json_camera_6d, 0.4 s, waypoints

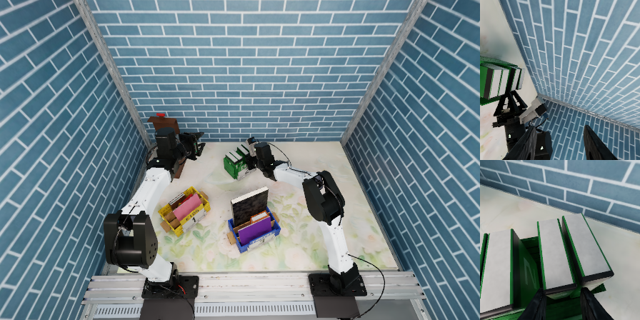R 46 -17 1037, -39 -24 89, 89 -34 30, 32. L -156 -86 838, 52 -44 73, -4 -87 -50, 46. Camera 895, 1 -65 -76
{"right": {"position": [0.046, -0.017, 1.037], "rotation": [-0.232, -0.910, -0.345, 0.891, -0.341, 0.300], "gripper": 0.032}, "left": {"position": [-0.156, -0.086, 0.838], "rotation": [-0.855, -0.227, 0.467, -0.041, -0.868, -0.495], "gripper": 0.046}}

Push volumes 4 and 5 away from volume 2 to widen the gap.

{"right": {"position": [0.052, -0.010, 1.022], "rotation": [-0.239, -0.913, -0.330, 0.890, -0.342, 0.302], "gripper": 0.031}, "left": {"position": [-0.156, -0.086, 0.838], "rotation": [-0.855, -0.227, 0.467, -0.041, -0.868, -0.495], "gripper": 0.046}}
